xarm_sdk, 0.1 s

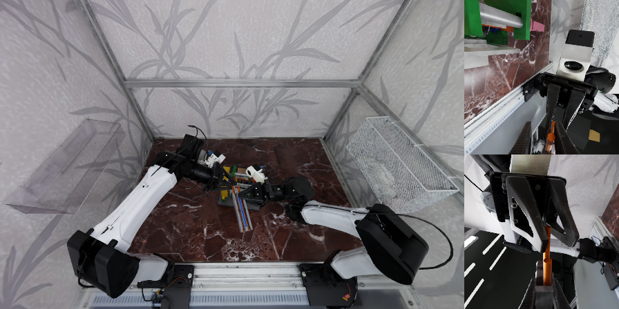R 197 25 285, -17 97 15, 8 17 -98, 16. L 240 60 286, -8 -86 -50, 1 -50 86, 23. Camera -51 61 800, 64 -1 -77, -1 -100 0
right.set_servo_cartesian([196.7, 25.4, 284.5, -81.1, -6.2, 8.9])
right.set_gripper_position(144)
left.set_servo_cartesian([239.8, 59.9, 285.5, 120.1, 2.9, -3.4])
left.set_gripper_position(208)

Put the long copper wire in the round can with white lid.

right.set_servo_cartesian([196.7, 25.4, 284.5, -81.1, -6.1, 8.9])
right.set_gripper_position(0)
left.set_servo_cartesian([238.5, 60.0, 292.3, 119.5, 1.5, -3.2])
left.set_gripper_position(203)
